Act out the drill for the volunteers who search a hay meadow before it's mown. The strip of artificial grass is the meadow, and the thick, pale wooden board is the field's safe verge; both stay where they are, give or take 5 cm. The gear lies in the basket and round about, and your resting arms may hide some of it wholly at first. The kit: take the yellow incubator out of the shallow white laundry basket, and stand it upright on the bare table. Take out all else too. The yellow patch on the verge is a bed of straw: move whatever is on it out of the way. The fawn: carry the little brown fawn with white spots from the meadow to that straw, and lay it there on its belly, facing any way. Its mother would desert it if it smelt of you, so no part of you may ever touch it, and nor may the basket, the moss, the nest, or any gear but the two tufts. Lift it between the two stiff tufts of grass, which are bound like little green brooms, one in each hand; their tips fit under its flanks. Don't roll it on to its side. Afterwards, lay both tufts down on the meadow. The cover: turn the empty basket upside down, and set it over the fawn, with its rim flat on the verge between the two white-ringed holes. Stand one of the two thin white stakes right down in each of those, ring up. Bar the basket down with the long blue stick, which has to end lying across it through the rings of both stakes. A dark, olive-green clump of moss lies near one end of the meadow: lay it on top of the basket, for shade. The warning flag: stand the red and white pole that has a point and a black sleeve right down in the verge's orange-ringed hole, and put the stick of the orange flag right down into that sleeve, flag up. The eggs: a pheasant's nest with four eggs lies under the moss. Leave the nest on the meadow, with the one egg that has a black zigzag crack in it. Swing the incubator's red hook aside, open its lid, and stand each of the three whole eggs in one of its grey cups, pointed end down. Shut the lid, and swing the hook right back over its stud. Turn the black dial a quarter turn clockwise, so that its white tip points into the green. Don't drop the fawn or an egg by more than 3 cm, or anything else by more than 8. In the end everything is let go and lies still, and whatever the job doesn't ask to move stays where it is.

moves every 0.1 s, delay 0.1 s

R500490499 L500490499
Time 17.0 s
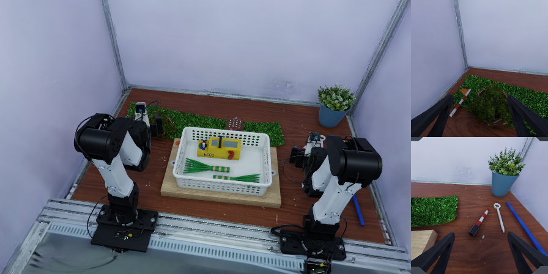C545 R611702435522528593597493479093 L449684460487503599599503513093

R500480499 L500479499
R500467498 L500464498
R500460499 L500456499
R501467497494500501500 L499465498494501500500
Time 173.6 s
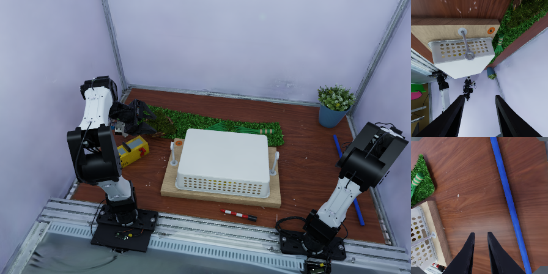C545 R638705413482588543589533470025 L467665426572564526491472596054

R546499508509480463500
R538496508508485469500
R527495507506490479500
R518494505505494485500
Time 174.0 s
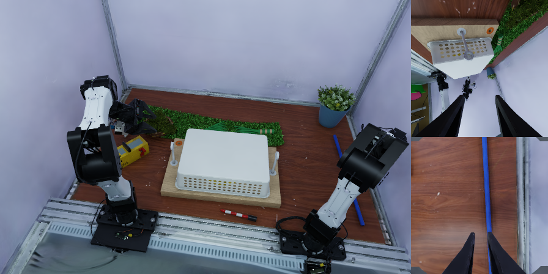C545 R647707414498589546599509487025 L467665426572564526491472596054

R514493505505497490500
R511494504505499492500
R510494504505499493500
R509494504504500494500
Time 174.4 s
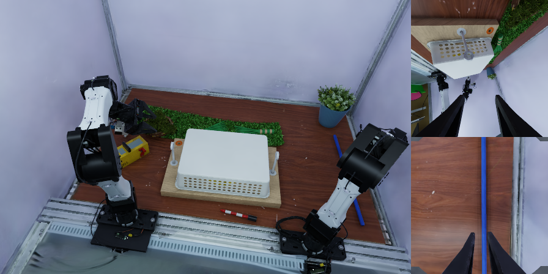C545 R648707414501589546599505489025 L467665426572564526491472595054

R508494504504500495500
R506496503503500496500
R503498501
hold
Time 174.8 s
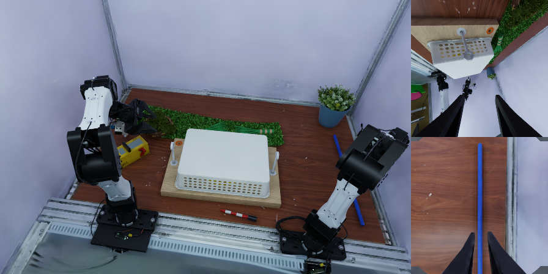C545 R650705415505587549599500489025 L467665426572564526491472595054

hold
hold
hold
R500509503
R500518507
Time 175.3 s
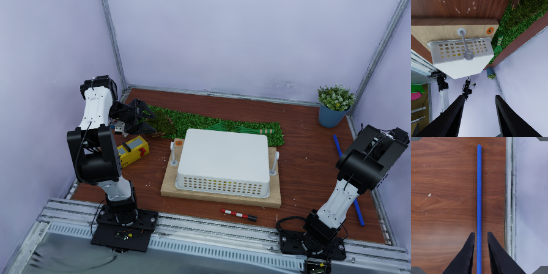C545 R651705415506587550599500490025 L467665426572564526491472595054

R501526510
R501531511
R500530512
R500523510
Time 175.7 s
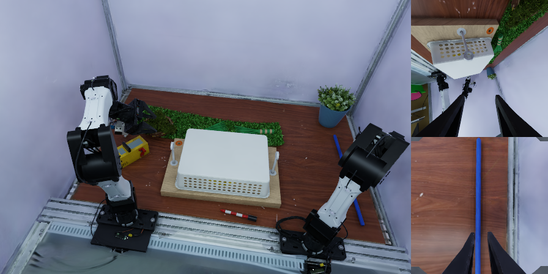C545 R651712417506587549600499490025 L467665426572564526491472595054

R501518510
R501517508
R499517507
R498518506499501503500
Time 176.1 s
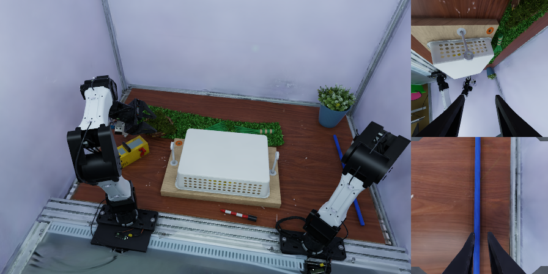C545 R652715419507586550599498490025 L467665426572564526491472595054

R497515505499501503500
R497515505499501503500
R496516504499500503500
R496516503498500503500
